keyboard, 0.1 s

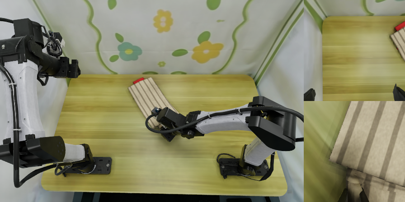R 37 818 328, -36 87 33, 66 -1 75, 12. L -329 530 439, 2 88 47, 100 -1 -3, 92. Camera 837, -2 86 51, 100 2 0

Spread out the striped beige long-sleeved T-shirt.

R> d3 q1 x12 L> d5 f6 w1 x11
